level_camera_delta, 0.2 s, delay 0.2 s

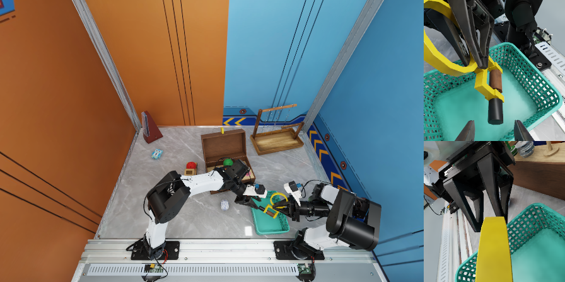R 272 764 275, -94 30 18, 32 55 78, 10. L 196 769 290, 75 52 -41, -46 -4 -89, 36. Camera 879, -1 76 65, 100 1 0

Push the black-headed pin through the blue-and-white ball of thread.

R500500500500500500490 L516520489502499504500
